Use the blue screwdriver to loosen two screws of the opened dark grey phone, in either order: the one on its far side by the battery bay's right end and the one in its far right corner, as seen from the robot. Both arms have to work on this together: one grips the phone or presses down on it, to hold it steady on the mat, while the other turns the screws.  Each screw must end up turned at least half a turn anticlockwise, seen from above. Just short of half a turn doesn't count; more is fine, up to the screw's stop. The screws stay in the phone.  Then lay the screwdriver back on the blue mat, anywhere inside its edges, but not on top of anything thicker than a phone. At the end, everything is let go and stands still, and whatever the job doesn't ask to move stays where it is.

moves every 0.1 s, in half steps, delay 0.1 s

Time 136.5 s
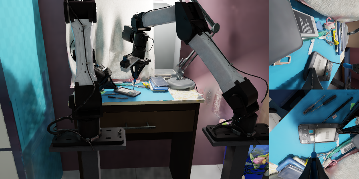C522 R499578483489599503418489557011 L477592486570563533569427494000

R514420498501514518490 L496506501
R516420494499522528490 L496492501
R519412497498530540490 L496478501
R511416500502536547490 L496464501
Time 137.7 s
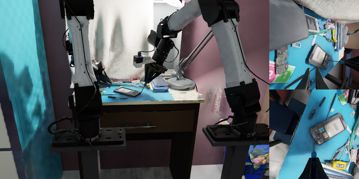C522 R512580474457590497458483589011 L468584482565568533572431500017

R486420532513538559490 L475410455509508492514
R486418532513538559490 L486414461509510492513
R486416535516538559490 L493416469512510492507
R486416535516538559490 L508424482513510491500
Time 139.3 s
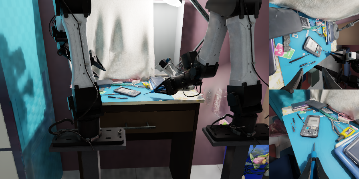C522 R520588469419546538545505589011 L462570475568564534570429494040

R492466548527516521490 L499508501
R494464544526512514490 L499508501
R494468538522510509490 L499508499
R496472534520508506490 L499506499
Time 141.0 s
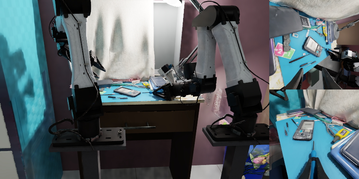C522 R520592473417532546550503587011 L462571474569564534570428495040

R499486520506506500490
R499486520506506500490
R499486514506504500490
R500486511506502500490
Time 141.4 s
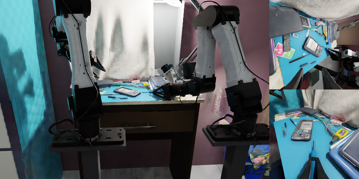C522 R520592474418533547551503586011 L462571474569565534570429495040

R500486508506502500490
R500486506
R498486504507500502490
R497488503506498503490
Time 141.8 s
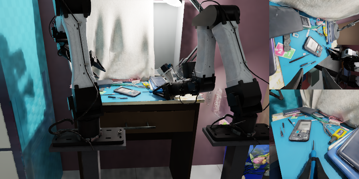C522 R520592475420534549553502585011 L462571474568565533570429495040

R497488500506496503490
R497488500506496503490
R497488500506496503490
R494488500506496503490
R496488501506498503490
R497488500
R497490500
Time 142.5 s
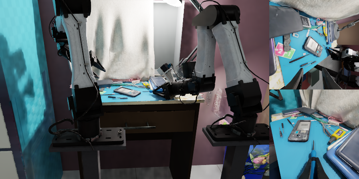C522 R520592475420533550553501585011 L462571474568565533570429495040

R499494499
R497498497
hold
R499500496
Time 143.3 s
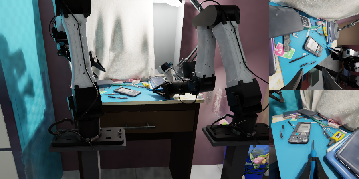C522 R519590476419531550552500585011 L462571474568565533570429495040

R500504497499500499510
hold
R501504499
R503504500
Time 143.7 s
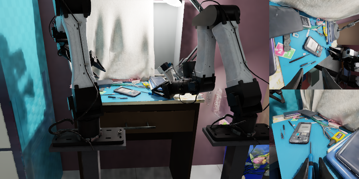C522 R519590475419531549552500585023 L462571474568565533570429495040

R503504500
R503504500
R506488497
R507470496
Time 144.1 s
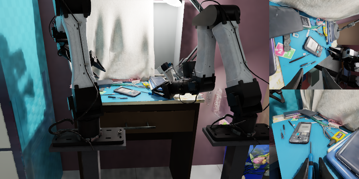C522 R519590475419532549552501585023 L462571474568565534570429495040

R516444491500500500507
R522428488500500500507
R532428482496500498515
R534436477492498497511
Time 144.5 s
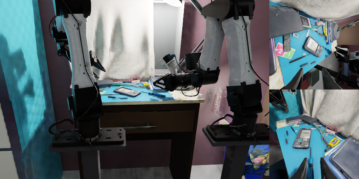C522 R521578475419529551553498585032 L462571474568565534570429495040

R529458476489498497511
R524480476485496495505
R514510477483496496500
R506522483485496495500
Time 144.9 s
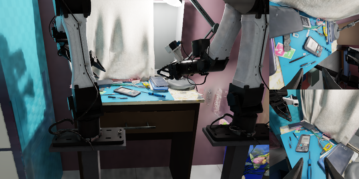C522 R526566473419528552553497585045 L462571474568565534570429495040

R503524489489498497500
R502518493493498498500
R502510496
R501508499
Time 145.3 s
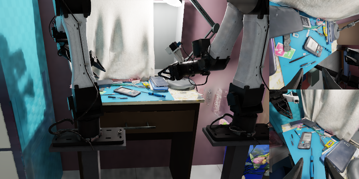C522 R526568471419531550553500585045 L462571474568565534570429495040

R501508499
R501508499
R501506499
R500506500
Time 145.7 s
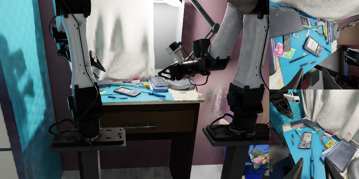C522 R526568471419531549552500585045 L462571474568565534570429495040

R500506500
R500506500
hold
hold
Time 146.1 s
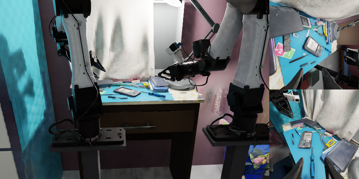C522 R526569471419532549552500586045 L462571474568565534570429495040

hold
hold
hold
hold
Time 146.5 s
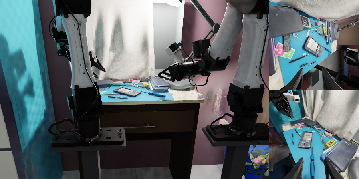C522 R526569471419532549552500586045 L462571474568565534570429495040

hold
hold
hold
hold
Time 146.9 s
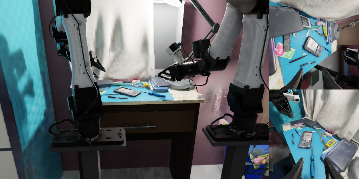C522 R526569471419532549552500586045 L462571474568565534570429495040

hold
hold
hold
hold
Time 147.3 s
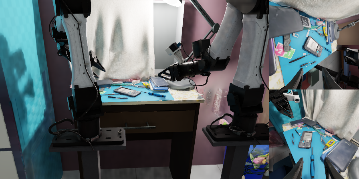C522 R526569471419532549552500586045 L462571474568565534570429495040

done
